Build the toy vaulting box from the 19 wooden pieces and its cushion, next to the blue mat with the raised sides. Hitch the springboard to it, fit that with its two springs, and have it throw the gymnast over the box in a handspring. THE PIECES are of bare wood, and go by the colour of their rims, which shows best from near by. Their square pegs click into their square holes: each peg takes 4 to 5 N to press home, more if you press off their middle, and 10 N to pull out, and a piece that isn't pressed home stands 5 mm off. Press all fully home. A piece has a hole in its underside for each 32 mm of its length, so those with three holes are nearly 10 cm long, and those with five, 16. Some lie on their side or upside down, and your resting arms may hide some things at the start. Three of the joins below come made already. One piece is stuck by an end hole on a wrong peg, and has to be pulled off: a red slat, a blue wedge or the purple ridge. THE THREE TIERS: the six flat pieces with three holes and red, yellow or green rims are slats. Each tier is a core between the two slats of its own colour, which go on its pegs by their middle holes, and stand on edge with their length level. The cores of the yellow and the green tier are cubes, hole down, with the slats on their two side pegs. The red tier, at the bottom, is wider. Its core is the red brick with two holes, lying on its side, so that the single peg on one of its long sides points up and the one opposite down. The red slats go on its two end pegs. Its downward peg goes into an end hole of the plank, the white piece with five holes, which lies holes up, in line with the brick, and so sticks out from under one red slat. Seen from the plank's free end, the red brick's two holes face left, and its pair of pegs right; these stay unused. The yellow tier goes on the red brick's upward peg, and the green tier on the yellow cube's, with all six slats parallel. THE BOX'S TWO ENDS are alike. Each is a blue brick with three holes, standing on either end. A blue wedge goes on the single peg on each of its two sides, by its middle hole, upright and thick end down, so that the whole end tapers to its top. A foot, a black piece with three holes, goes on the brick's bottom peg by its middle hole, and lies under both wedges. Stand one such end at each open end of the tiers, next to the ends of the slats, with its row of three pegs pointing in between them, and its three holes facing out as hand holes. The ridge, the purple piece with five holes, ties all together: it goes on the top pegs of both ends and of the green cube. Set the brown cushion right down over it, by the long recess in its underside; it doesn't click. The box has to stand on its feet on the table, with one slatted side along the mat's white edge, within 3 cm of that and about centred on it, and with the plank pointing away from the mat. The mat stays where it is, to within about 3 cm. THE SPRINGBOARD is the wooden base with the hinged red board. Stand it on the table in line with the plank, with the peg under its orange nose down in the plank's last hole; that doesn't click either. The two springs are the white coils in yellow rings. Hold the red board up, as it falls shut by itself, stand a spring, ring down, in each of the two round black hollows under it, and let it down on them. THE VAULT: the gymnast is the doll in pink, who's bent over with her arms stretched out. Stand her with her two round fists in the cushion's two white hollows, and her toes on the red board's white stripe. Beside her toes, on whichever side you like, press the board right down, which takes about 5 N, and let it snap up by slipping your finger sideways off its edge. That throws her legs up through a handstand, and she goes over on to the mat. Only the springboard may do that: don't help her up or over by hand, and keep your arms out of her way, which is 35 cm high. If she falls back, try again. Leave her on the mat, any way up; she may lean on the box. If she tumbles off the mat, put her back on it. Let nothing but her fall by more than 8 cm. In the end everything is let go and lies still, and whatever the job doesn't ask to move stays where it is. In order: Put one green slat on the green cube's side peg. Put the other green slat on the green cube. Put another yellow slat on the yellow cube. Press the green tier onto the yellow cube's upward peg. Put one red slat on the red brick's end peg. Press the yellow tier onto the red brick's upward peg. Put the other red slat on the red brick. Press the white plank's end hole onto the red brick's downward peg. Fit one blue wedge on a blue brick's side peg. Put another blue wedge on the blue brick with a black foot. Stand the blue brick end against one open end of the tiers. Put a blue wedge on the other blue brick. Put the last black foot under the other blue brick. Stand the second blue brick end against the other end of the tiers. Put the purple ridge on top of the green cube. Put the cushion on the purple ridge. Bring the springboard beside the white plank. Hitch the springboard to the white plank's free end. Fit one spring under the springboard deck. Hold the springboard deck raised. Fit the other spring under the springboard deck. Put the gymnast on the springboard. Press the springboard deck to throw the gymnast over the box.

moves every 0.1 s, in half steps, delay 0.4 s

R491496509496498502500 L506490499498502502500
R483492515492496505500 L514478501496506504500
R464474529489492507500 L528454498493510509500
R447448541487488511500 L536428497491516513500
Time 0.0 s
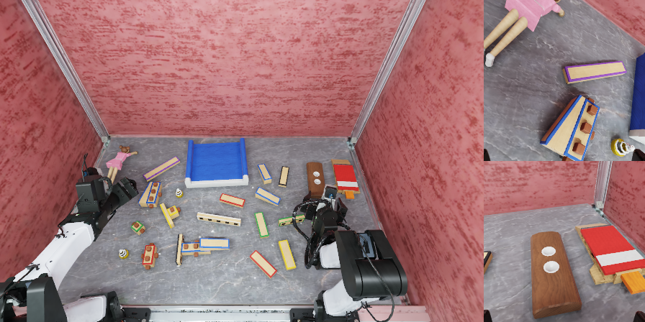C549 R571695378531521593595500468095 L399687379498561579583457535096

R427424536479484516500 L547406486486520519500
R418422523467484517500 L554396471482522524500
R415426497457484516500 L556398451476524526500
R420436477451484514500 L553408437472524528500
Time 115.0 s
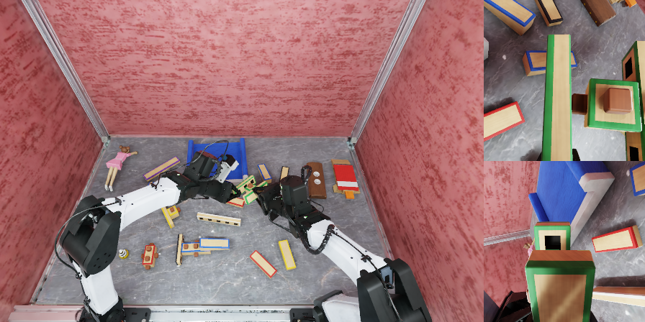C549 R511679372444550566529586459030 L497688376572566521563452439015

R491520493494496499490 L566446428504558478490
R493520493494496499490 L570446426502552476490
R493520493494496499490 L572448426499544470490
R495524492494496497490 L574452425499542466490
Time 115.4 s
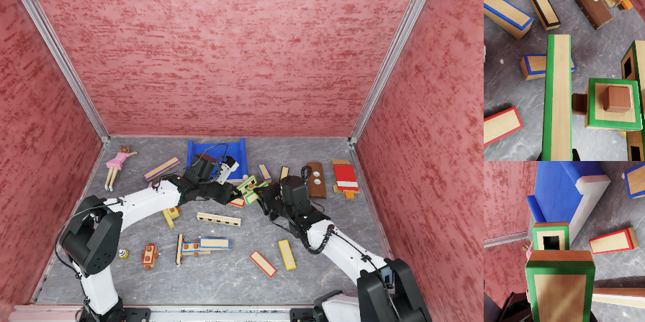C549 R511680372445551566529586458030 L497689376575563521560451437015

R495524492494498497490 L574452425499542468490
R495524492494498497490 L574452425501544468490
R495524492494496497490 L574452425501544468490
R495524492494496497490 L574452425501544468490
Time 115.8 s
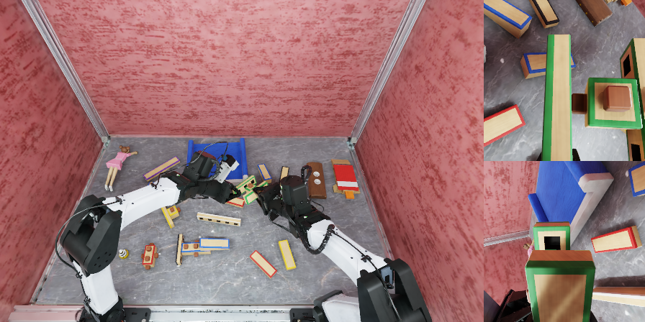C549 R511679372445550566529586458030 L497689377573565520560452436015

R495524492494496497490 L574452425501544468490
R495524492494498497490 L574452425501544468490
R495524492494498497490 L574452425501544468490
R495520492494498499490 L563466436500538472490
R497516492 L552478449498530478490
R497514494496498498490 L539492461497522484490
R499510494498498498490 L528508474497516490490
R500508496 L509516489497510494490
R500506496 L492524503500504500490
R500506496 L494526503503496512490
R500508496 L496528500508488521490
R500508496 L494522497513480531490
R500508496 L491512493513474535490
R500506496 L491500493510478525490
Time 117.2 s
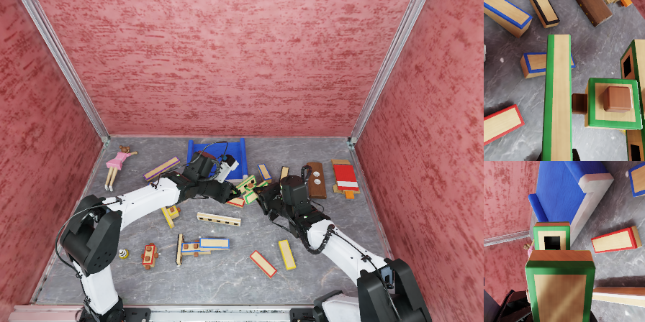C549 R511679373445550566529586458030 L497689377573565521561452437015

R500508496 L490492499507484515490
R500508496 L498492496503492506490
R500508496 L505494492
R499510494 L521488484500504498490
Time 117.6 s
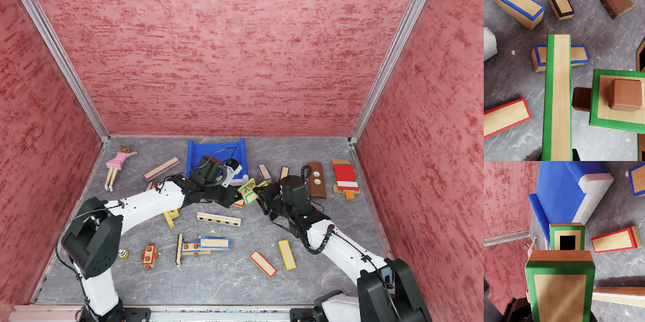C549 R511679373445550566529586458030 L497691375561573530572465440015

R497514494 L534478475501512492490
R492506495498496500490 L538484475501514490490
R487498493502492502490 L542490472499516490490
R481490494504490506490 L548494470499516490490
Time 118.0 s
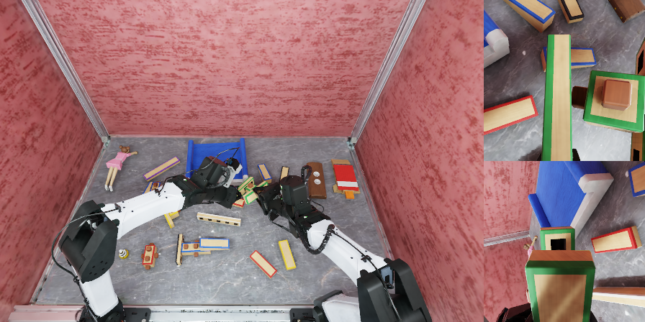C549 R511679373445550566529586458030 L497689375558574534575468442015

R477482494507488507490 L551498467499518490490
R471476492509486509490 L557502467499520490490
R467468493511484511490 L561506465497522490490
R465482485505482510490 L564492474503522486490
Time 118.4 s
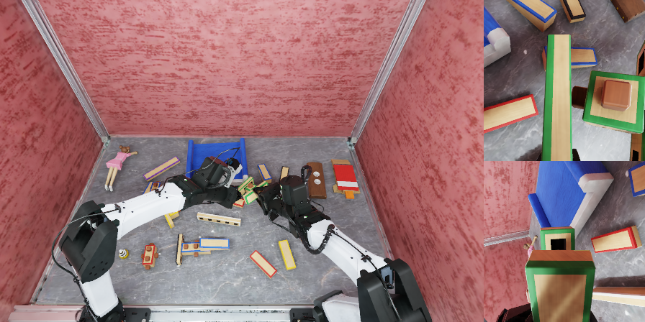C549 R511679372445550566529586458030 L497689374557575534576468443015

R462494475499478508490 L569478482506520481490
R462494475499478508490 L569478482506522481490
R460494473499478510490 L569476484506522479490
R467472491509484509490 L559502467497524488490
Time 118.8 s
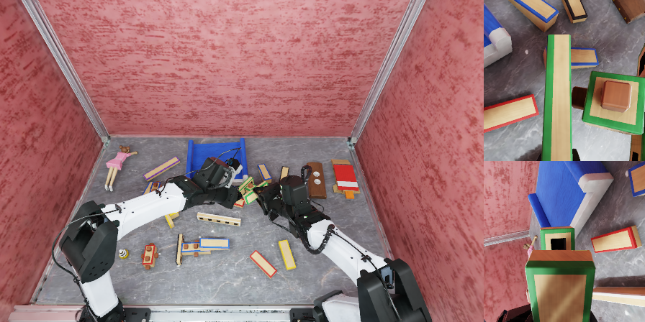C549 R511679372445550566529586458030 L497689374556575535576469443015

R474450506519490510490 L548528452490524495490
R477448508521490510490 L546532450488524497490
R475446508521490512490 L546532450488526497490
R475444510521490512490 L546534448486526497490
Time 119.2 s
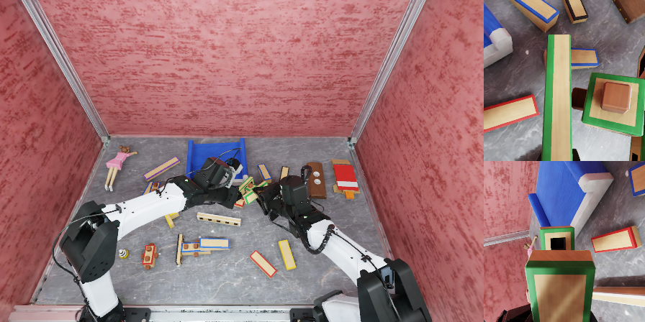C549 R511679372444550566529586458030 L497689374556575535577469444015

R470456501515486511490 L551520458487532483490
R467470493511484511490 L553506465487540469490
R471476492509486509490 L551506467487546463490
R475482494507488507490 L551506467486550459490
R479492492502490504490 L549508466489550461490
R483498491500492504490 L549506466488550459490
R491512491496494500490 L555488457495548462490
R497522490494496497490 L558474449499544466490
R497524490492498497490 L558470447502540472490
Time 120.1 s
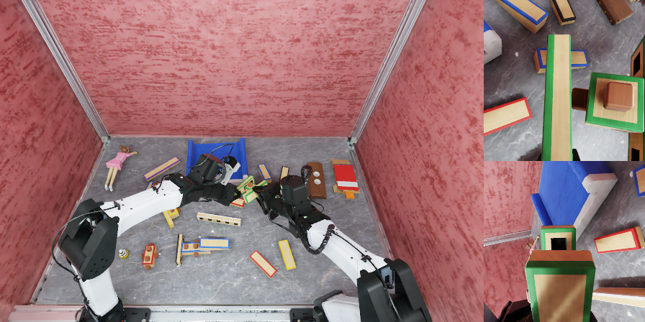C549 R511678373444549567528587460030 L497689376567570526568457440015

R497526490492496497490 L563464440499542470490
R497528490492496497490 L569458434495544470490
R497528488492496497490 L570454432493544468490
R495528488492496497490 L574450427491546467490
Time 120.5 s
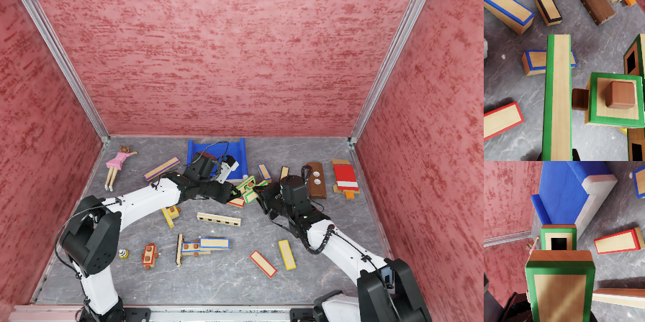C549 R511678373445549567528587459030 L497689376572566521562452438015

R497530488492496497490 L574448427491546467490
R497530490492496497490 L576450427503544466490
R497530490492498497490 L580450429515540465490
R497530490492498497490 L576452429511546459490
R495528488492496497490 L570452430506554453490
R493524491494496499490 L568444432505556465490
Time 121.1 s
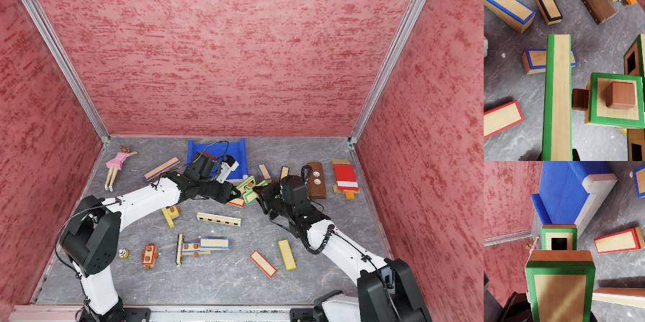C549 R511678373444549567528587460030 L497689376572567521563452439015

R493522491494496499490 L566442432504558476490
R493524491494496499490 L570442432504550474490
R495524490494496497490 L574444429501544468490
R495526490492496497490 L574448429501542466490
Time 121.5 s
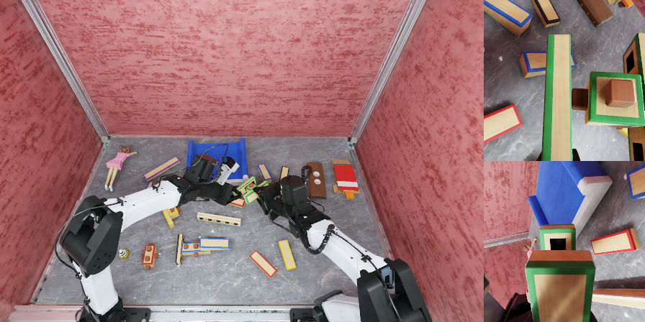C549 R511679373445550567529586459030 L497690376574564521560451437015

R495526490492496497490 L574448429501542466490
R495526490492496497490 L574448429501542466490
R495526490492496497490 L574448429501542466490
R495526490492496497490 L574448429503544466490
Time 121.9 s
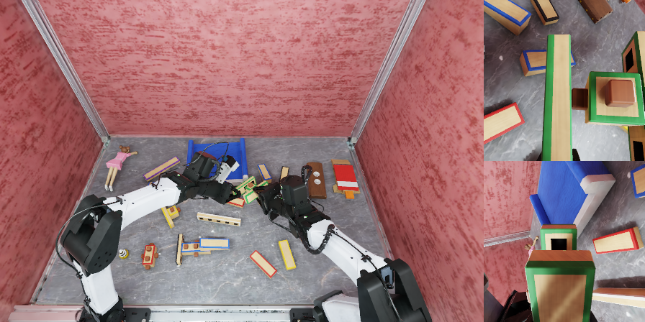C549 R511679373445550567528587459030 L497689376573566519560452436015

R495526490492496497490 L574448429503544466490
R495526490492496497490 L574448429503544466490
R495526490492496497490 L574448429503544466490
R497526490494498497490 L569452438506536473490
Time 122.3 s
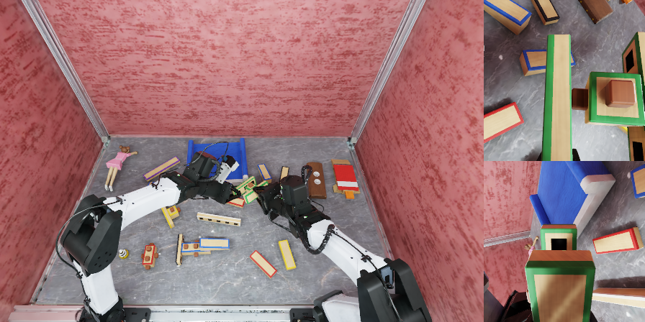C549 R511679373445550567528587459030 L497689376573566519560452437015

R499524492494498497490 L563456444506528479490
R499522492494498497490 L556460451509520487490
R499520492494498497490 L549464458512514495490
R497516494 L541468464512508499490
R497512494498496500490 L531470469510504503490
R496510494 L528472474510502503490
R497510494 L526474476508500505490
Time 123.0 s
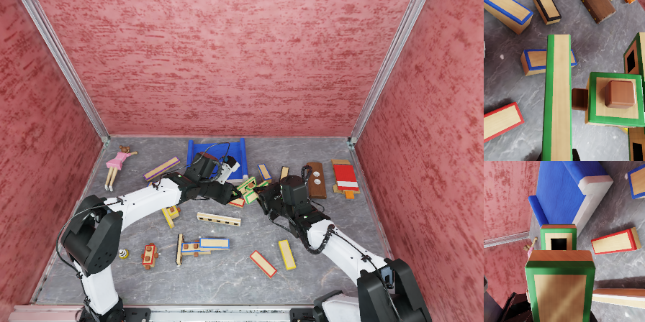C549 R511679373446551567529586458030 L497690376571567522563454437015

R498508496 L526478480508500505490
R498508496 L525480482506498505490
R492500495502496502490 L526486480504504502490
R486492495504492504490 L530490479502508498490
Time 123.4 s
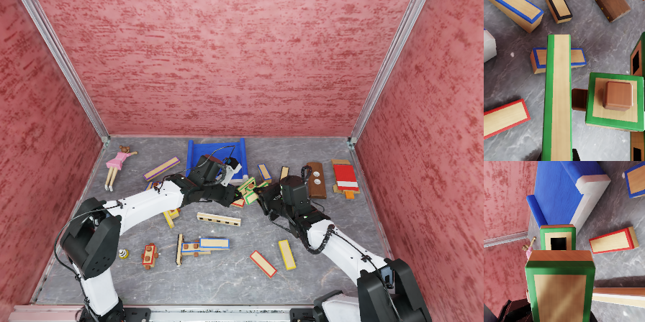C549 R511680372445551566529586458030 L497690375564572529570462439015

R484486495506492505490 L532494477502510496490
R478478496509488507490 L536498477499512494490
R478478496509490507490 L536498477499514494490
R476472496511488509490 L538502475497514494490
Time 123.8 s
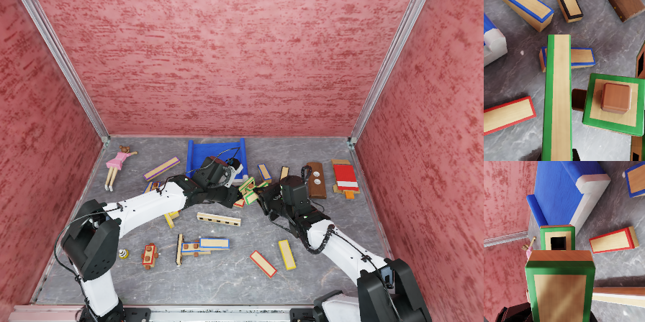C549 R511680372445551566529586458030 L497689375558574533575468442015

R472468496511486509490 L540504474497516494490
R469464495513484511490 L540506474497516492490
R465460495513484513490 L544510472497516492490
R463454495515482513490 L546514470495518492490
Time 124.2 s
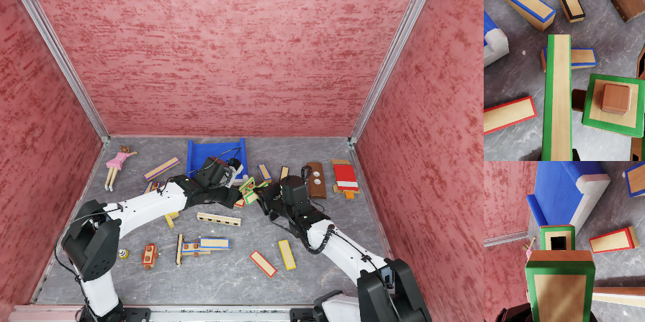C549 R511680372445551566529586458030 L497689375557575534575468442015

R459450493517480515490 L548516470495518492490
R461450493517480515490 L546516470495518492490
R461450495517480515490 L546516470495518492490
R461452495517482513490 L546516470495520492490
